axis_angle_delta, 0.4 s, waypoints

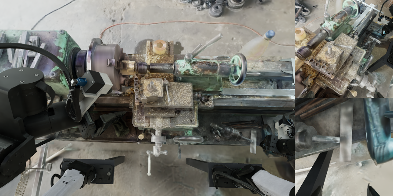R 125 -458 926, 1 1 -100, -31 -95 -1, 51. L 208 143 1315, 39 -74 -54, -85 -52 11, 65. Camera 102 52 1722, 28 2 -96, 2 -100 -2

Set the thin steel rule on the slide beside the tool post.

right position: -0.8 0.2 -4.9; rotation: 0.31 0.84 0.44 1.5; gripper: 5.0
left position: -1.8 -2.1 1.9; rotation: -0.31 -0.43 -0.85 12.5; gripper: 5.8
